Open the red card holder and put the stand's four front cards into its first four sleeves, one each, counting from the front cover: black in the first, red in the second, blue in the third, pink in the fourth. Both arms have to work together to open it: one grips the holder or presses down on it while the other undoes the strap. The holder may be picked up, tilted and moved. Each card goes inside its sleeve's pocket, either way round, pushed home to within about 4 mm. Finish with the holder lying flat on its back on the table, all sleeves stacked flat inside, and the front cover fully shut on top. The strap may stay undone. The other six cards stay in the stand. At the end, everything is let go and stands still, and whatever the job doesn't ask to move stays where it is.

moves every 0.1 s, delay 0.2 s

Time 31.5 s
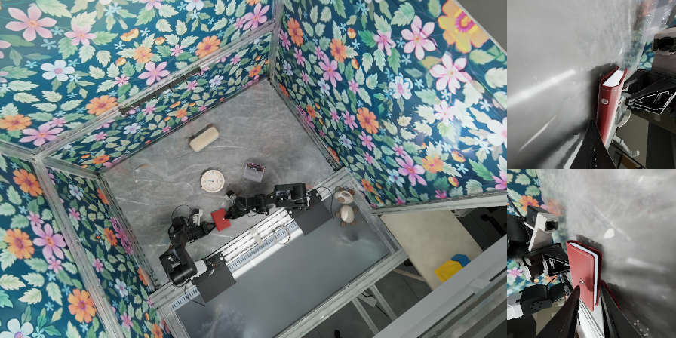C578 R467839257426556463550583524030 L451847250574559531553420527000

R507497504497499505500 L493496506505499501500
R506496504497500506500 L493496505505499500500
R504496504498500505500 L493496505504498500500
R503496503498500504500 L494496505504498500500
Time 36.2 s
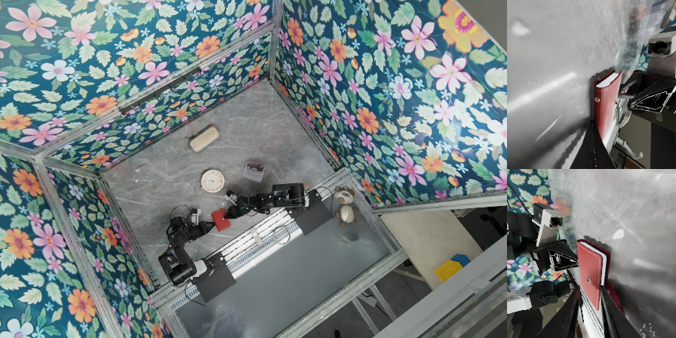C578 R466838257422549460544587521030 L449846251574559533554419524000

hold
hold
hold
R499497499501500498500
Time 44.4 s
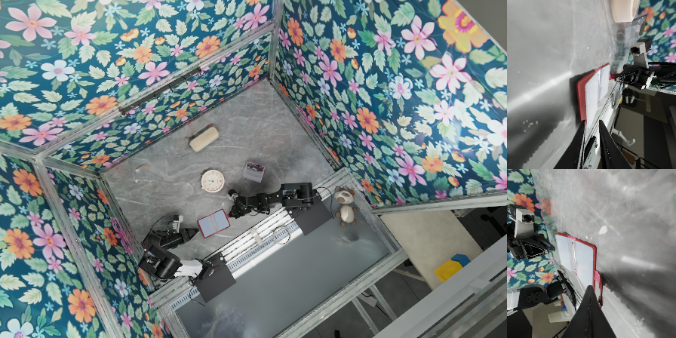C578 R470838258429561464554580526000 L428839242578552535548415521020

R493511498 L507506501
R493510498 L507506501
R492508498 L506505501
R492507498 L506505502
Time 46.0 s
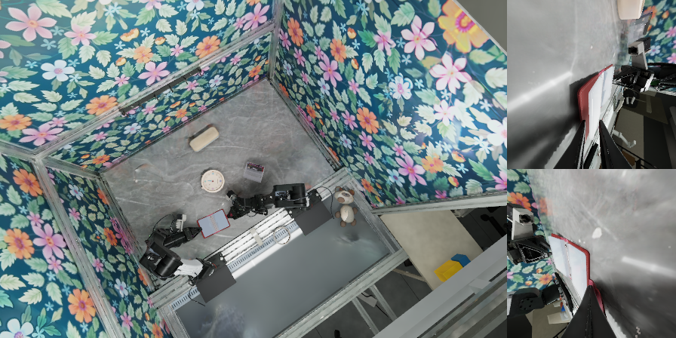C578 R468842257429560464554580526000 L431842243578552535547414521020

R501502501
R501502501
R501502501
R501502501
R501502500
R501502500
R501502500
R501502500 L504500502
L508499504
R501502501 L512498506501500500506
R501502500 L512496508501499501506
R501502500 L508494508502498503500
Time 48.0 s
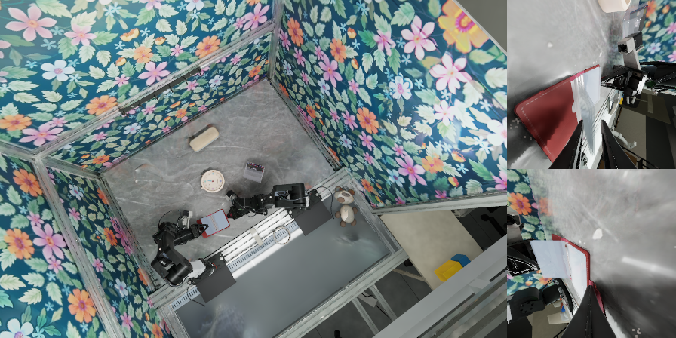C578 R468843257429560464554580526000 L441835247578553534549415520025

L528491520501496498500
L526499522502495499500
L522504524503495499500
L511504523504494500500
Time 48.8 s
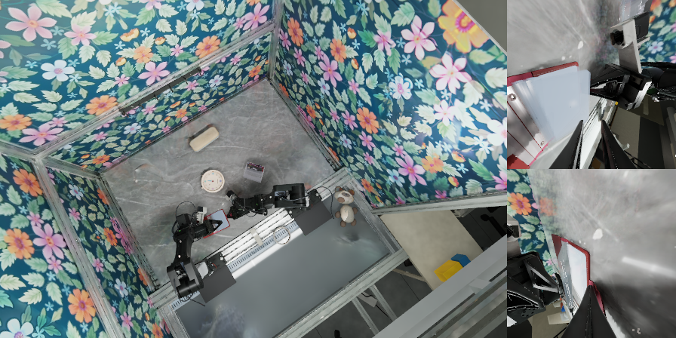C578 R468843257429560464554580526000 L459836252579553531547415525025

L501503517506498502500
L498504515506498502500
L498504513506498502500
L498505512506499502500
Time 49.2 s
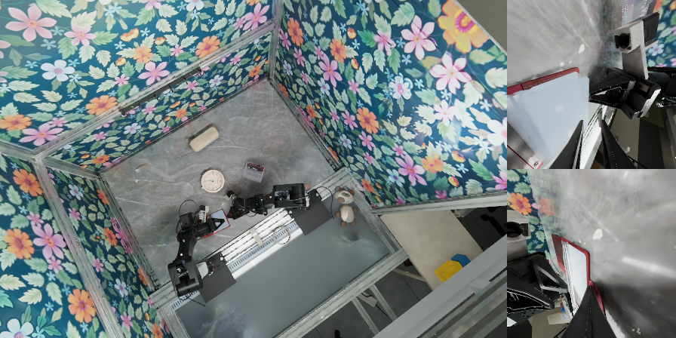C578 R467843257429560464554580526000 L461838254579552532546415525025

L499505511506499502500
L499505512506500502500
L498502511506500502500
L497501510506499503500
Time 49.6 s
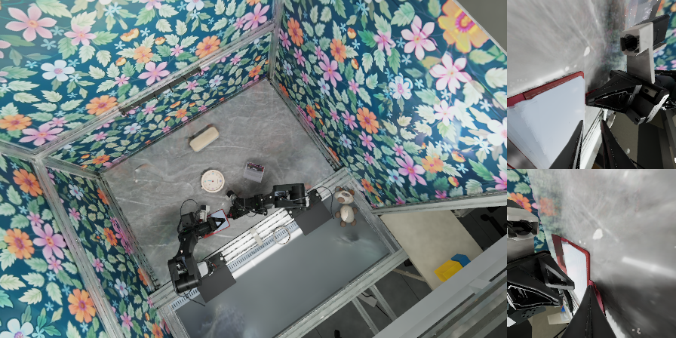C578 R467843257429560464554580526000 L462841255579552533545415526025

L496501508505499504500
L495501508505499505500
L495501508504499505500
L495501508504499505500
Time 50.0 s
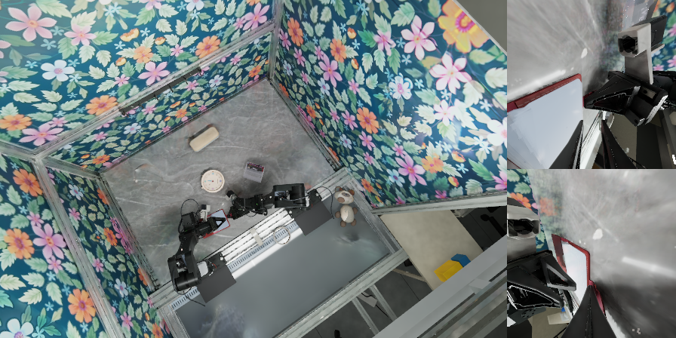C578 R467843257429560464554580526000 L462841256580550534543413525025

L495501507504499505500
L496501506503499504500
L496501504502500504500
L497501502501500503500
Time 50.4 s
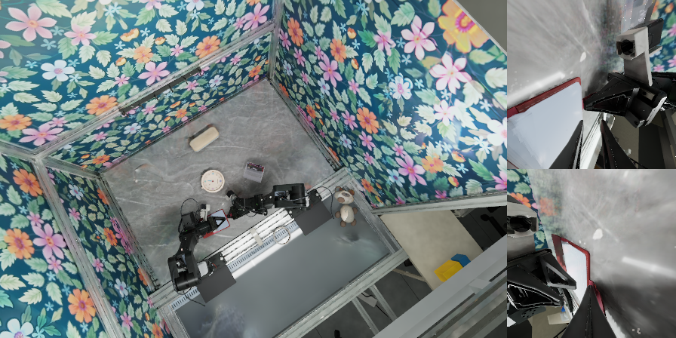C578 R467843257429560464554580526000 L462841257579550535545413523025

L498501501
L498501501
hold
hold
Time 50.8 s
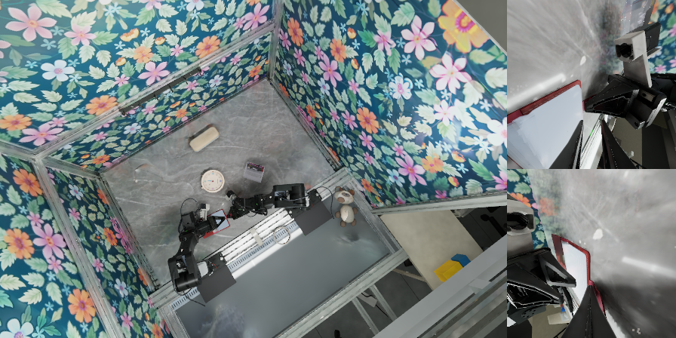C578 R467843257429560464554580526000 L461841257578551536546414522025

hold
R509481504 L496483499500500501494
R516461507 L494465497500500500494
R523460519505496495508 L496465497501500499489
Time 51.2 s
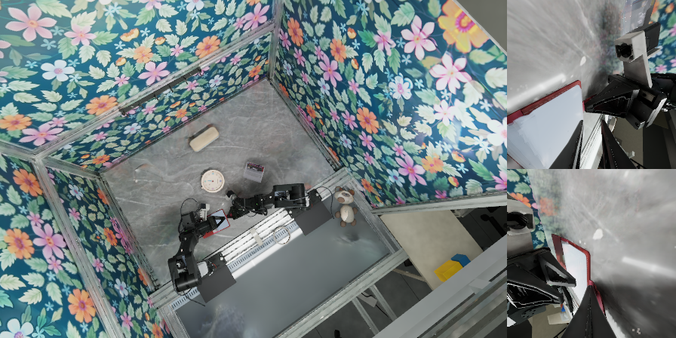C578 R467843257429560464554580526000 L461841257578552536547415522024

R522460529509491494508 L501475496500501496492
R515475525508490495508 L506492491496501494495
R516481523509486493507 L506497492496501493500
R520480522510483492507 L505495496498501494500
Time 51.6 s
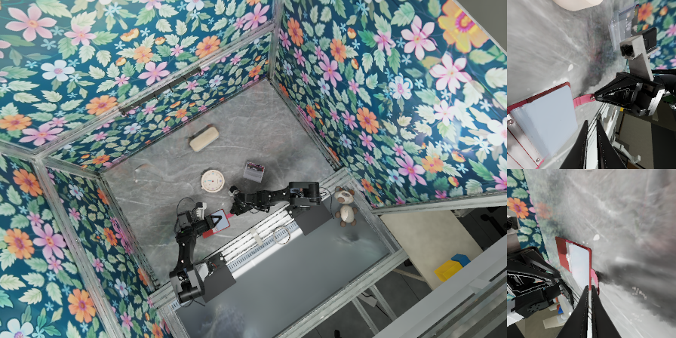C578 R473835264434568469561573530006 L459833258575555538552417519013

R514475516507485497500 L505495497499501494500
R511470518507485499507 L514493511501495494500
R513472517507484498507 L522491525503489493500
R512472517507484498500 L525490531504486494500
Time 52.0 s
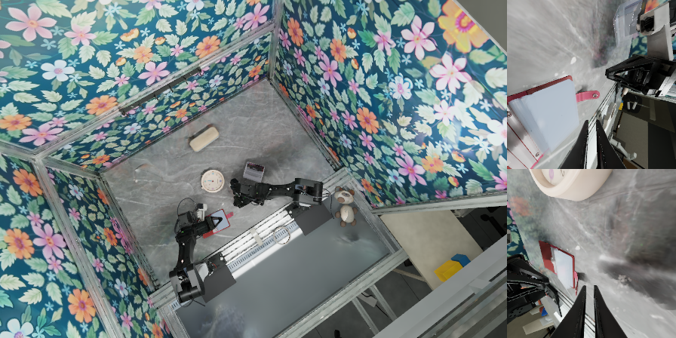C578 R478835273447580472568560543014 L459834257575555536551417523012

R512471522508485498507 L523488540505480495500
R515473522508484497507 L518486550506476496500
R514475521508486497500 L516485549507476496500
R514476524509486496507 L516483552508474496495
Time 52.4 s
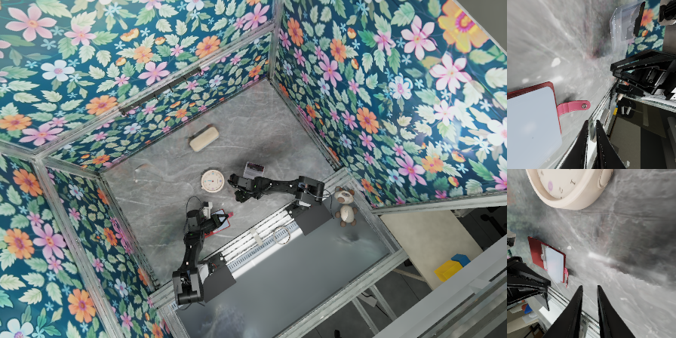C578 R482832280458587474567549555023 L468834262574553541545415527012

R516478525510486495507 L516484553507473496495
R515481525510487495500 L515484549508474496500
R516482526510487494507 L514481551509473495500
R517483527510486493507 L515475556511472495500
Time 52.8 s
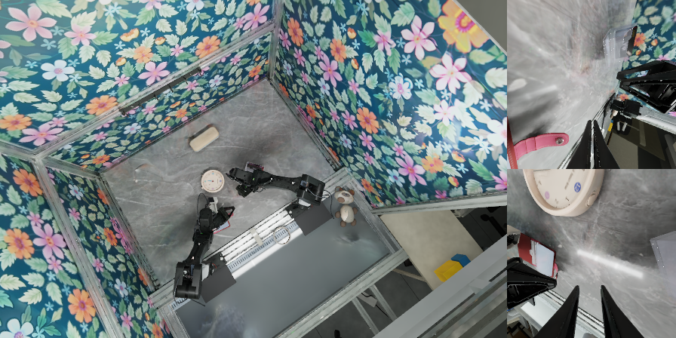C578 R486827288468592479564538567032 L476835272566553553540415535005

R515482526509488494500 L515471555512474495500
R515482527510488494500 L516470556512473494495
R517482528511487493500 L515471554512472494495
R515482526510488494500 L515474550511474494500
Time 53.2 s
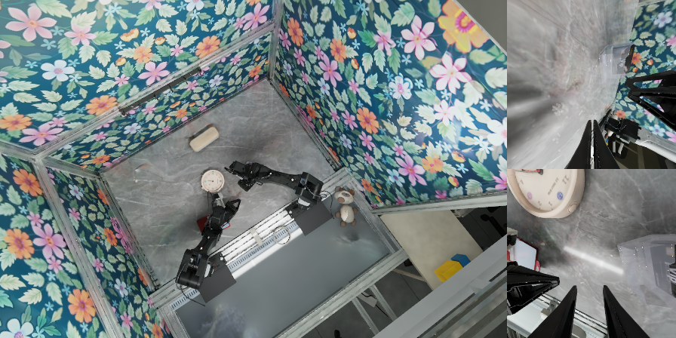C578 R491825297480597486560524576038 L483835282555553565534415540002

R516482529510488494500 L515474549511474494500
R517482529510488493500 L515473549511473493500
R515483527510489494500 L514474545511474493504
R515482528510489493500 L515475544510474493500
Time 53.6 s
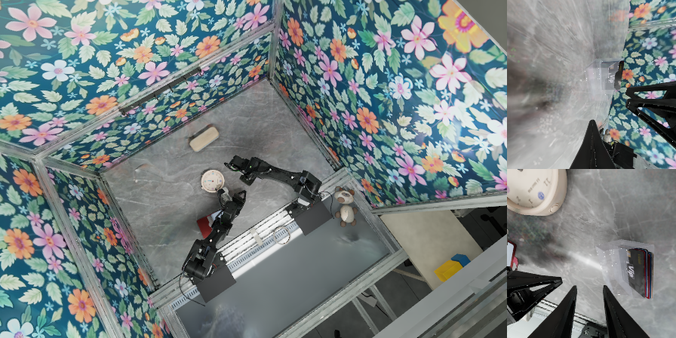C578 R496822305490599495553510584038 L490833294541550576526413543000

R516482530511488493500 L515477544509473493500
R515482529510489493500 L513480541508475494500
R515483528510490494500 L507488531506481495500
R514484526509490494500 L498497521505486496500
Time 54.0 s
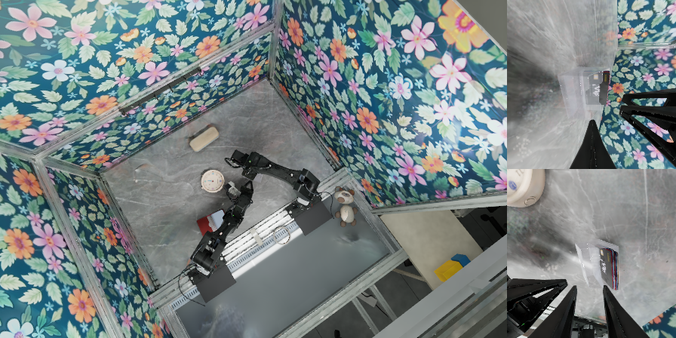C578 R500820314500600505545495589038 L498830307527544586516410541000

R513484524508491495500 L495501515504490497500
R510485521507492496500 L498500514504493497500
R506487514505494498500 L500492513505495496500
R503493507503496500500 L502488514506495495500
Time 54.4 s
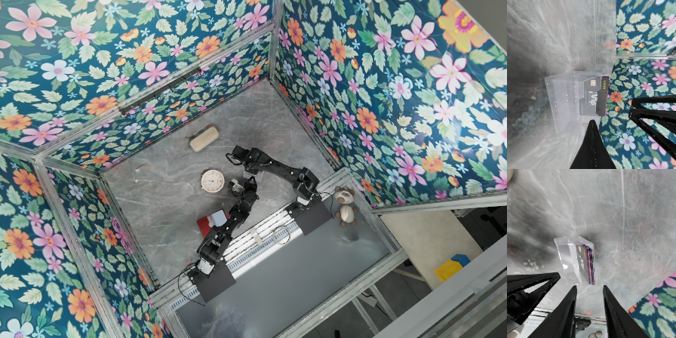C578 R505818321508599514536484592038 L500833312518544588513410543000

R500497502502498502500 L501489513506495495500
R499500499501499503500 L501492514506495496500
R498503498500500504500 L500493514506496496500
R498505497500500504500 L500491515506496496500
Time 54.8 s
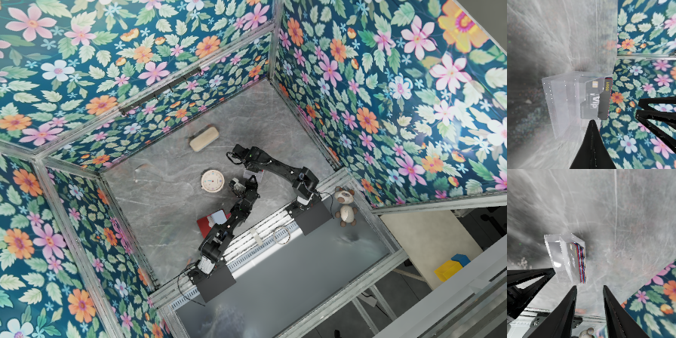C578 R506818324511598518532479593038 L501834314518545588512411543000

R497505497500500504500 L500489515507496495500
R496503497500500504500 L501487514507496495500
R496500498500501505500 L501486512507496495500
R496499498500501505500 L501484510507496495500
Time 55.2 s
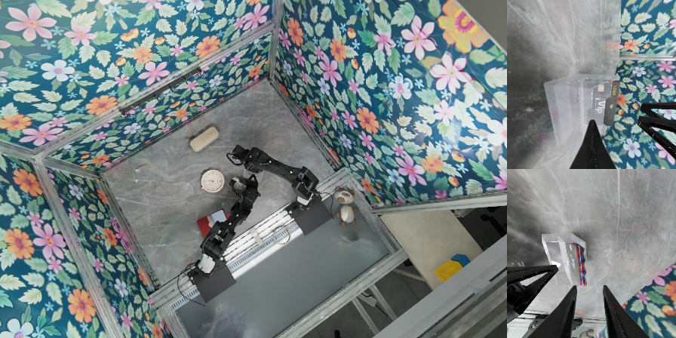C578 R507820323512598518531479593038 L501837315517546587513411544000

R497498498500501504500 L501483510507496495500
R498497498500501504500 L500483509507496495500
R498497498500501504500 L500483509507496495500
R498497498500501504500 L500485508507497496500
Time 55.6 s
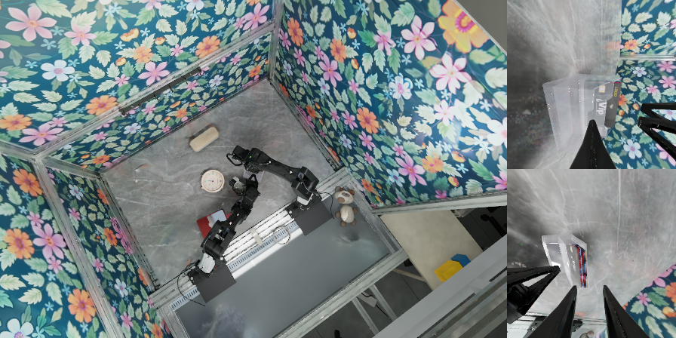C578 R506821323511598519531479593038 L501837316517545587512411544000

R498496498500501504500 L500489506505498497500
R498494498500500504500 L500494504503498498500
R498494498500500503500 L500497501
R499496499
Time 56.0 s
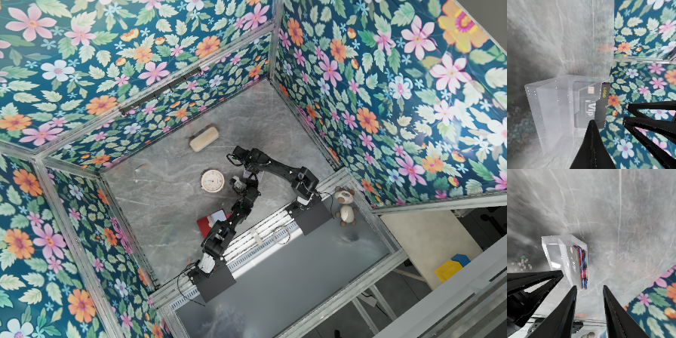C578 R506821323510598519532479592038 L501834318516540590508408539000

hold
hold
hold
R500513501500498500500 L501506499
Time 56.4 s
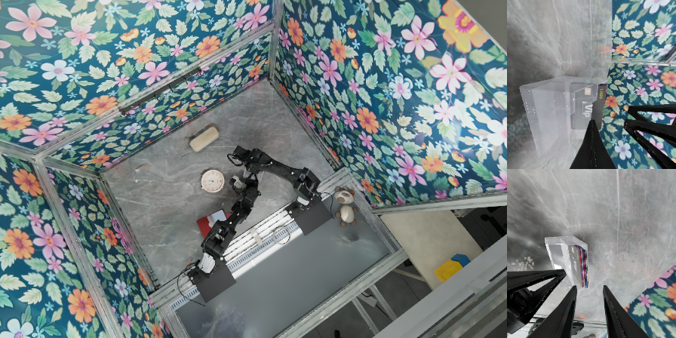C578 R506820323508598519532479592038 L501833318515539591507408538000

R500524502500497500500 L501511498
R500524501500497500500 L501511498
R497520502 L500511498
R494518502 L500509499
R495520501 L499509499
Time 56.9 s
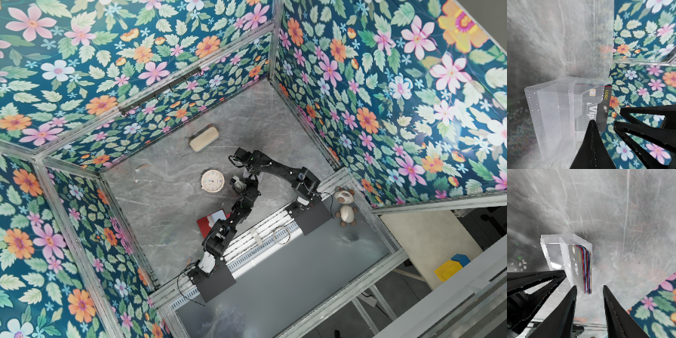C578 R507825322509598518531480593038 L501835318515539591507408539000

R497521500 L499511498
R496518500 L499509498
R496517500 L499506498
R497517501 L499505498
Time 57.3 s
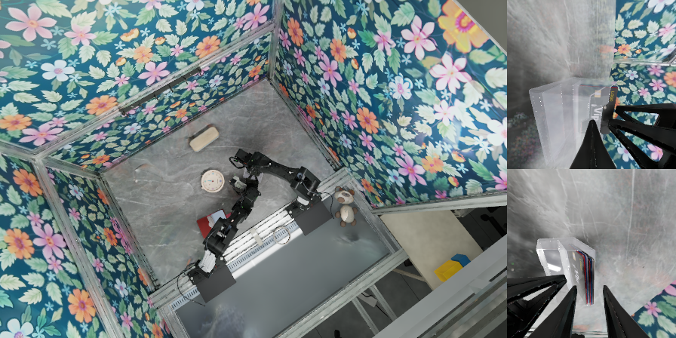C578 R507829322507598519531479593038 L501837319515539591507408538000

R499518500 L499504498
R500517500498499497500 L499505497
R500514502499499497500 L499505497
R500512503499499497500 L499505497
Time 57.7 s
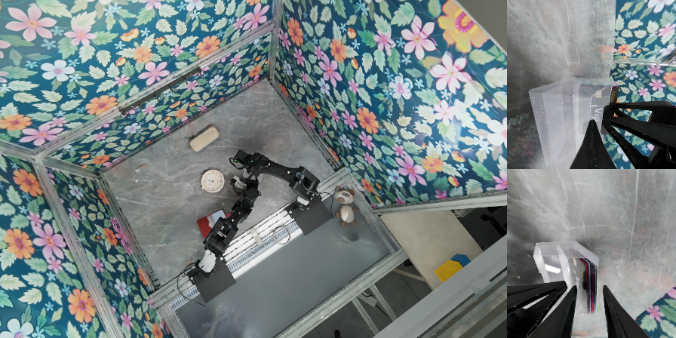C578 R506832322506598520531479593038 L501837319515539591507408538000

R501510504 L498505497
R502510505 L498504498
R502509504499499498500 L499504498
R502509503499499498500 L500503499
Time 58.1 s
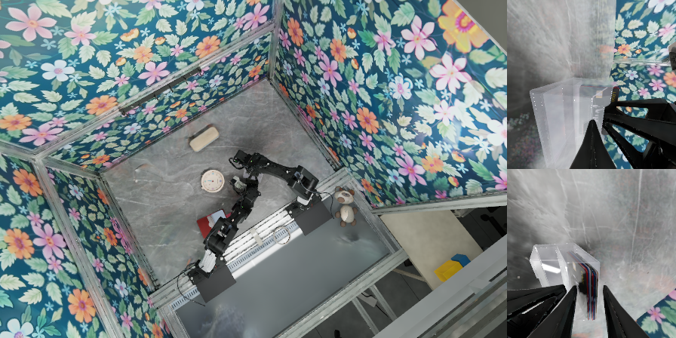C578 R506833322506598520531479593038 L501837319515539591507408538000

R502508502499499498500 L500503499
R503509502498499497500 L500502499
R503509501498499497500 L500502499
R503508501498499497500 L500502499
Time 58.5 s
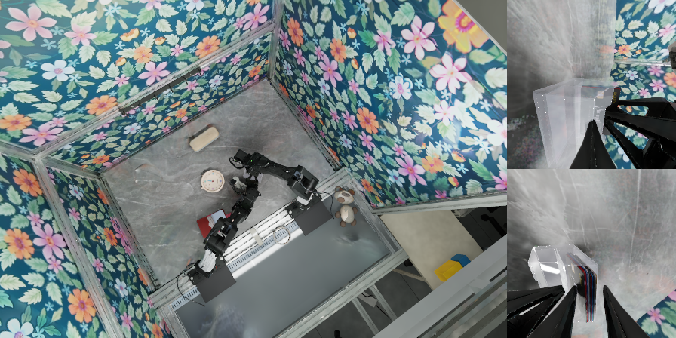C578 R505834323506598520531479593038 L501838318515539591507408538000

R503507501499499497500 L500502499
R502504501 L500502499
R501502501 L500502499
R501502501 L500502499
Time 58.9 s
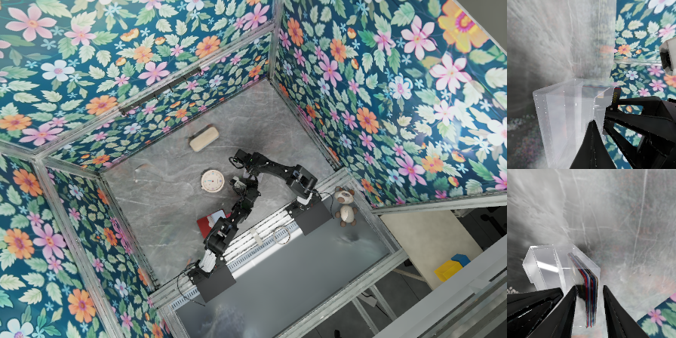C578 R506835323507598519530480593038 L501838318515539591507408538000

R501502501
R501502501 L500502499
R501502501 L500502499
L500502499
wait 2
L500502499
R501502500
R501502501 L500503499
R502502501 L500504499
R502499502502500499500 L500504499
R502496502504500498500 L500504500
R502493502506500498496 L500504500
R502490503508500497500 L500504500
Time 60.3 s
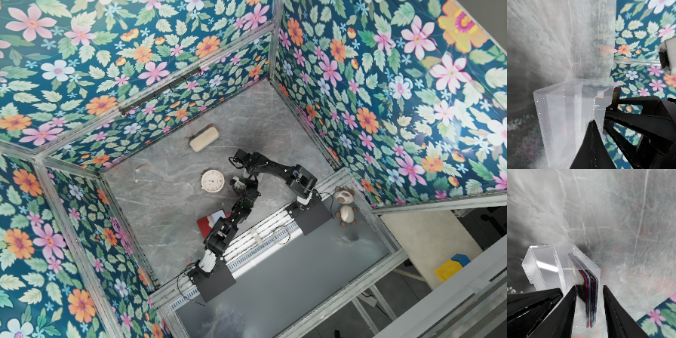C578 R506835323507598518530480593038 L500838318515539591507408538000

R503488505510501497493 L500504499
R503487506512501497500 L500504499
R503485506513502497494 L500504499
R503484507514503497500 L499504499
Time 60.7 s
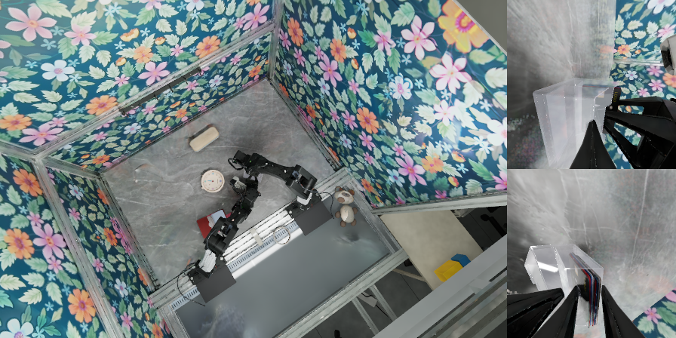C578 R505835323509597521528477593032 L501838318515538591506408538000

R504483507514503497494 L499504499
R504482507515503498495 L500504499
R504483507512503499500 L500504499
R504484507511502499500 L499504499
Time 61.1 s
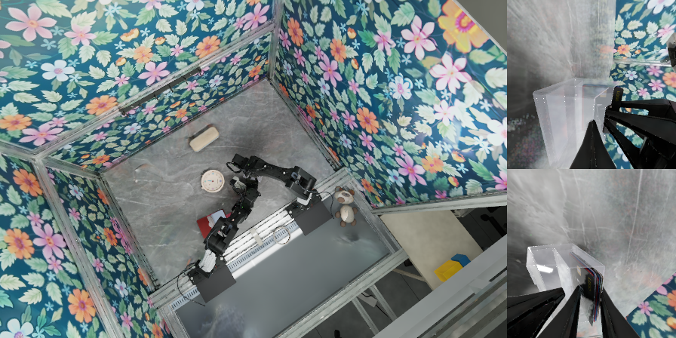C578 R505834322512595528526470592027 L501838318515538591506407537000

R505485507509502500507 L499504499
R505485508509502500500 L499504499
R505485508508502500500 L500504499
R505485507508502500500 L500504499
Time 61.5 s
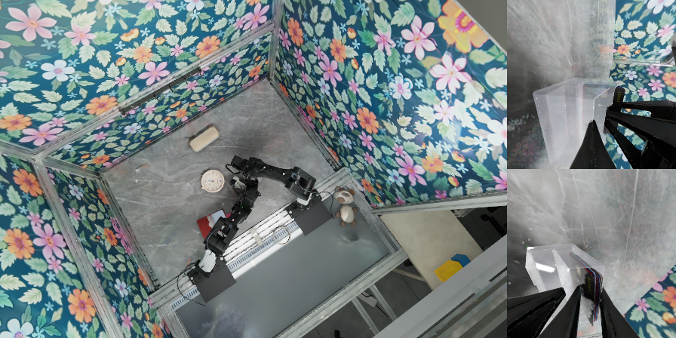C578 R505834322513594531526467591027 L501838318515538591506407537000

R505486507508502500500 L500504499
R504488506506502501500 L499504499
R502494503503501501500 L500503499
L500503499
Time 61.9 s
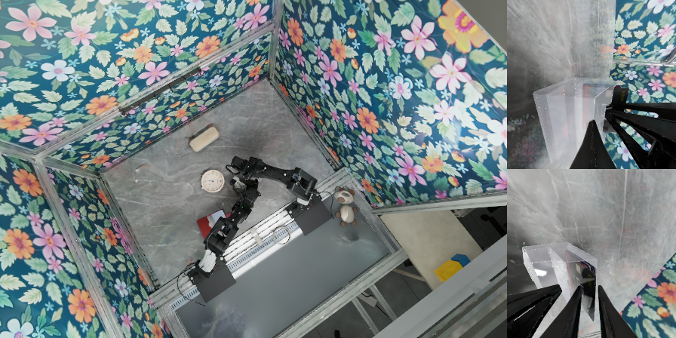C578 R505831323513592536527462588024 L501838318515538591506407537000

R501503500 L500503499
R500503500 L499503499
R500503500 L499503499
R500502500 L500502499
R500502500 L500502499
R500502500 L500502499
L500502499
L499502500
R501502500 L500502500
R501502500
L500502499
L499502499
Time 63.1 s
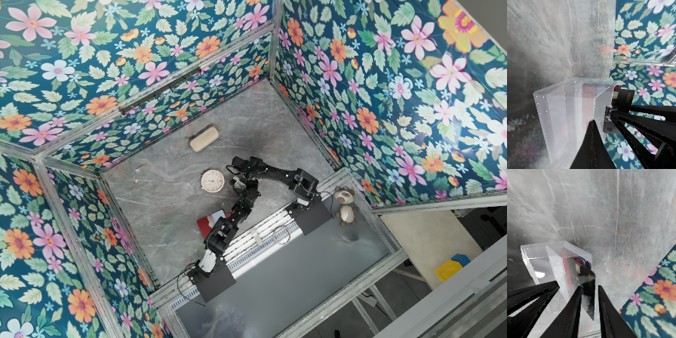C578 R506830323513592538527460588024 L501838319515538591506407537000

L499502499
R500500499499500500506 L499502499500501500506
R499498498
R499496499
R499494500500500500506 L500502499
R498492500 L500502499
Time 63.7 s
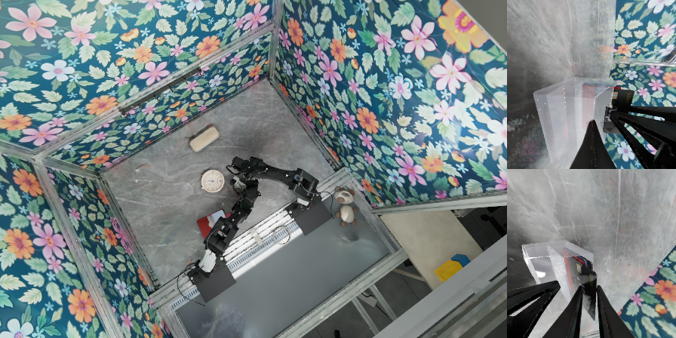C578 R506830323513592537527461588021 L501838319515538591506408537000

R498490500 L500502499
R497488498499500501506 L500502498
R495486497497500502500 L500502499
R493485495494500504500
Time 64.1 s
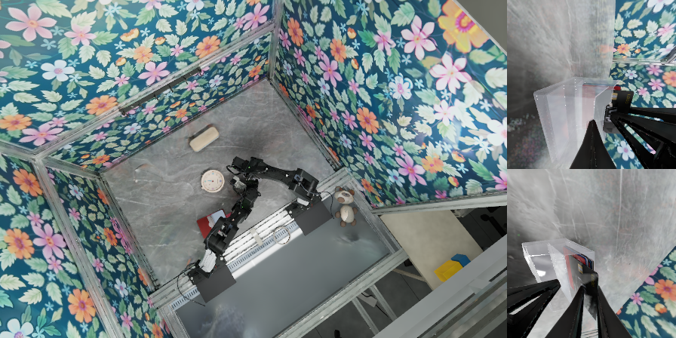C578 R507830323514592536527461588017 L501838318516538591506407537000

R491485492490500506506
R490485489488500507500
R489485487486499508500
R489478487484498509506 L500492499
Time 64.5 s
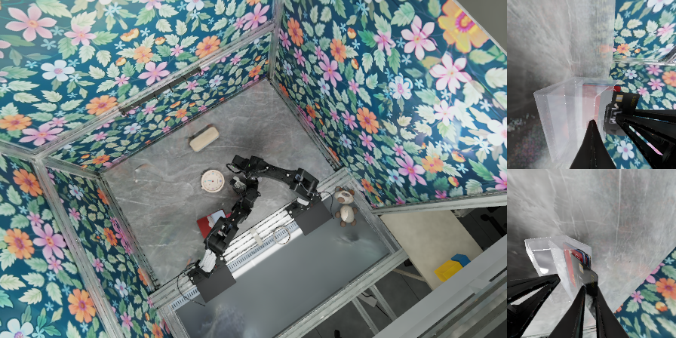C578 R507828322515593532528465589014 L501838318516537591506407537000

R489472487482497509500 L500483499
R490467486480497510506 L499473499
R491465485479496509500 L499464499
R492476482482495507506 L500465501
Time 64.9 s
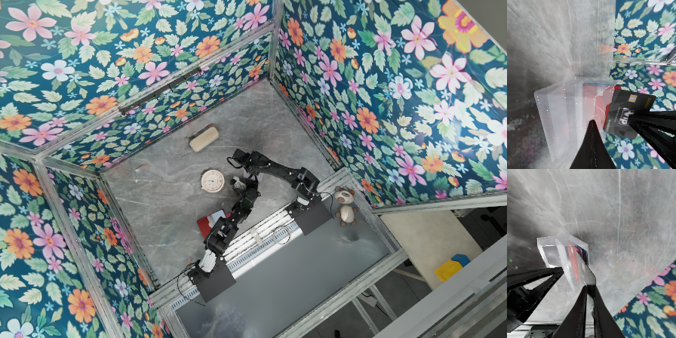C578 R507823323511597522532476591010 L501838318516539591507408538000

R492486480486494505500 L501466504504499498500
R500500500500500500506 L500500500500500500500
R500500500500500500500 L500500500500500500500
R498500499500500501506 L501498501
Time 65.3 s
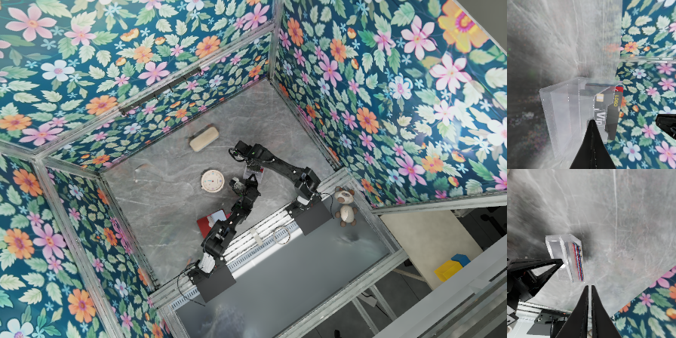C578 R507815324507599513533485593005 L500838316516546588511411544000

R495499495498499502500 L500497501
R493499493497498502506 L500497501
R493500493497498503500 L500497501
R493500492497498503506 L500497501
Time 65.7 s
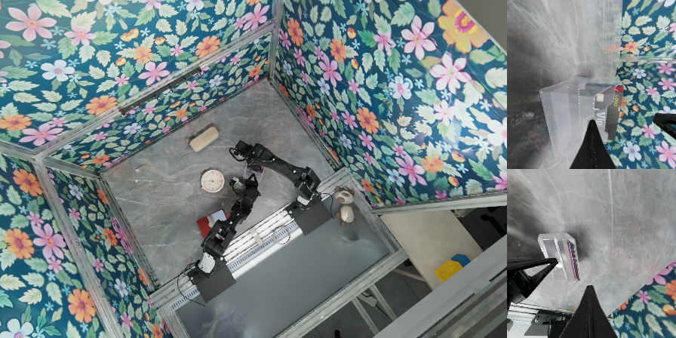C578 R508816326509598516534482592001 L500838316516545588511411544000

R493500492497498503500 L500497501
R493500493497498503500 L499491500503498499500
R494500494497499503500 L498479497506496496500
R495499495498499502500 L497473496508495495500
R496499496 L498474496507495496500
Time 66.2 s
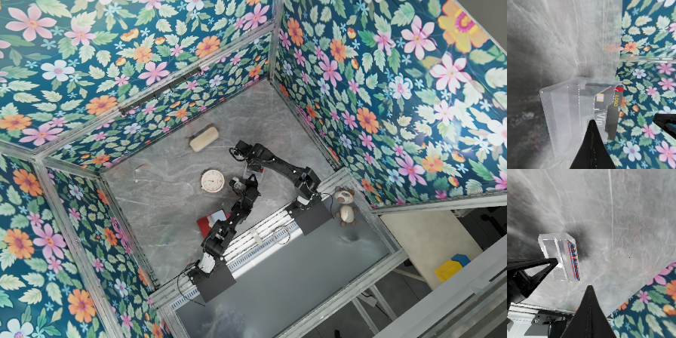C578 R508816325509598515534483592000 L500838316516545588511411544000

R497499498 L499474500507496496500
R498499499 L500475503507497496500
L500475504507497496500
L500475504506497497500
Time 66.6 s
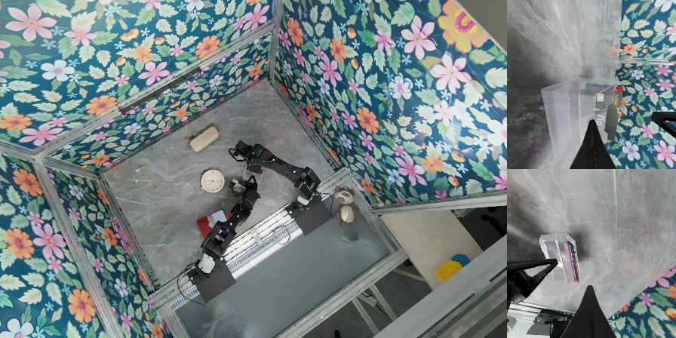C578 R507816324507599514533485593000 L499838314514545588510411544000

L501475504506497497500
L501476504506497497500
L501476505507498496500
L502476507507499496500
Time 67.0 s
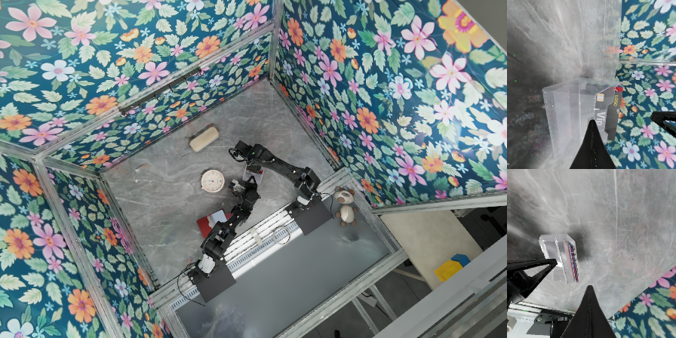C578 R507816324507599513533485593000 L499838313513545588510411544000

L503477508507499495500
L503477508507499495500
L504478508507499495500
L504481508506500496500
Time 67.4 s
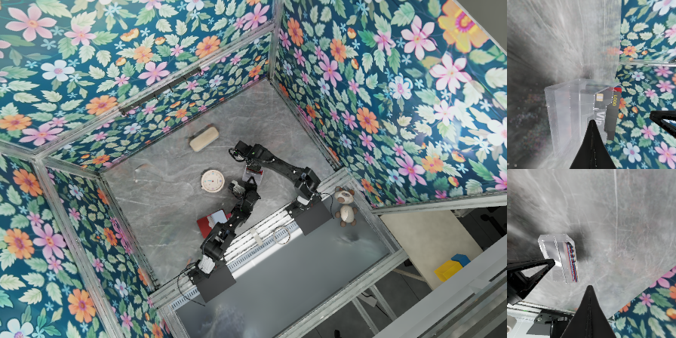C578 R507816324507599513533485593000 L498837312512545588510411544000

L504485507505500496500
L503490505504500497500
L503493504502500498500
L502495503
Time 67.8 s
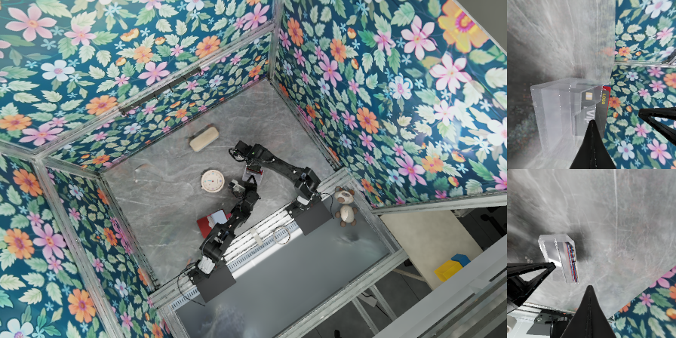C578 R507816324507599514533485593000 L499834313513541590508409540000

L501498502
hold
L500503499
L500503499
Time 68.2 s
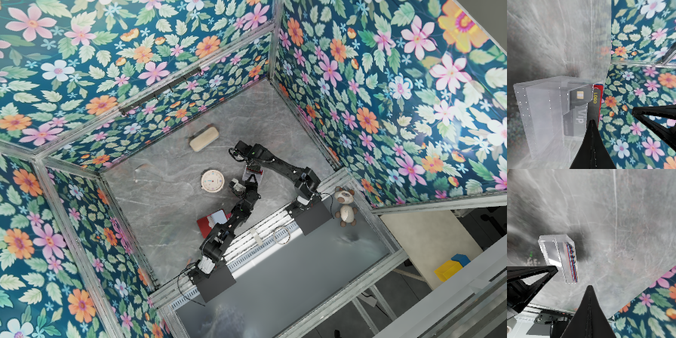C578 R507816324507599514533485593000 L500831315514539591506408538000

L499503499
L499503499
L500503499
L500503498
L500503499
L500502499
hold
R500503499496500500500
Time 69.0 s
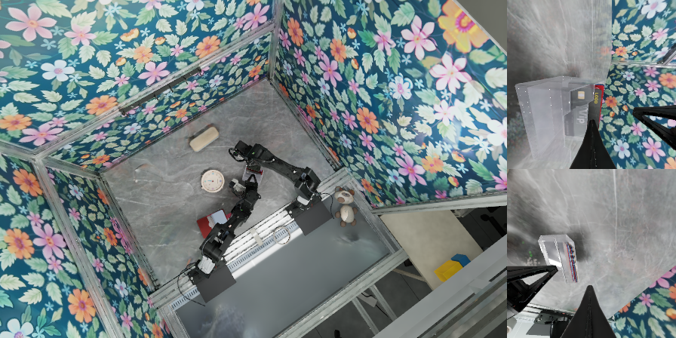C578 R507816324507599514533485593000 L500832315513539591506408539000

R500510495487498502500
R500518490476497504500
R500523485466496508500
R498521482462496512500
